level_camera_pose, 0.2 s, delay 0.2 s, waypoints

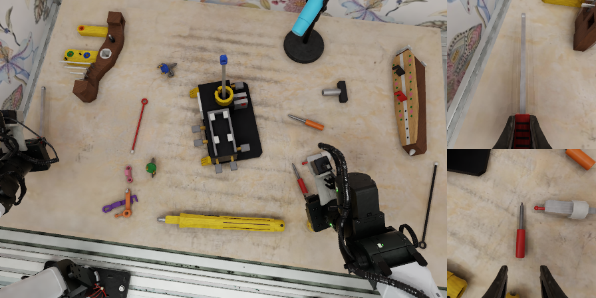R 205 707 76, -17 87 46, 94 0 35, 34. L -457 720 206, -7 72 69, 99 0 10, 16. Camera 764, -1 97 25, 100 1 0
R551677269483587546594500535034 L386680301493572569599500510016

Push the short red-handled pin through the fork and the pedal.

R550679271485590542594500533035 L386680301493572569599500510000
